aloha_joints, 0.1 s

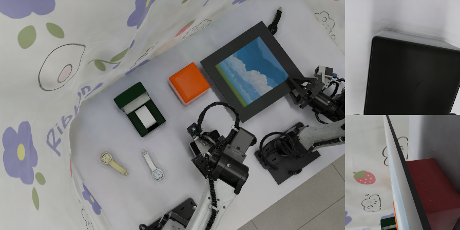R joints -85 101 32 -64 -74 -40, 172 -349 80, 94 26 -20, -21 1 -98, 45. L joints -65 83 66 -68 -8 -69, 130 4 124, 16 -2 -99, 8 -100 4, 67. Camera 210 83 977, 9 -6 -99, -56 -83 0
[-1.134, 1.440, 1.148, -1.187, -0.135, -1.210, 0.71, -1.486, 1.757, 0.557, -1.114, -1.290, -0.696, 0.48]

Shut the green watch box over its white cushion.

[-0.871, 1.505, 1.287, -1.231, -0.136, -1.315, 0.72, -1.486, 1.757, 0.557, -1.114, -1.290, -0.696, 0.47]
